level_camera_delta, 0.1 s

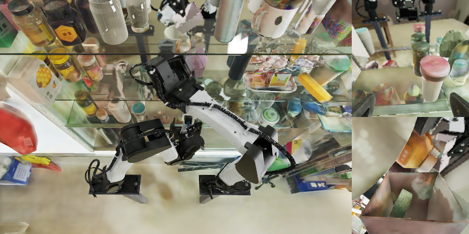R 40 510 491, 38 23 89, -47 -78 41, 61. L 40 815 412, 1 23 97, 100 9 -3, 94. Camera 951, 0 88 47, 100 0 0

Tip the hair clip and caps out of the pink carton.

R494496497494499489499 L515492502508497495500
